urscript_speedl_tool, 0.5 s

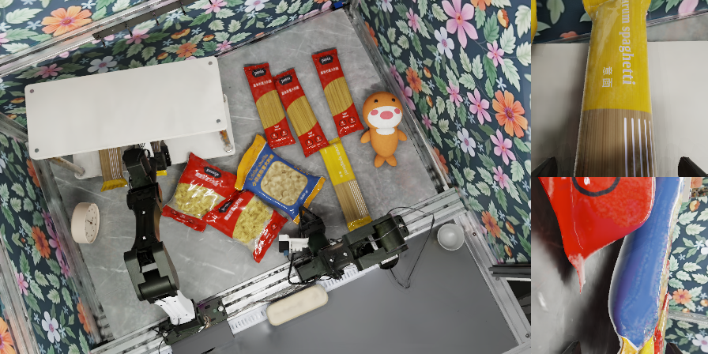R 112 1490 165, -41 35 84, -5 -93 37, 53. L -356 1420 368, -12 62 78, 99 2 14, 82. Camera 1524, 0 98 19, 100 0 0

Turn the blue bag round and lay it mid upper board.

speedl(in_tool([0.002, 0.012, 0.051, -0.04, 0.01, 0.00]), a=5) # right
rq_move(115) # right
speedl(in_tool([-0.071, 0.011, -0.177, -0.01, -0.02, 0.01]), a=5) # left
rq_move(34) # left
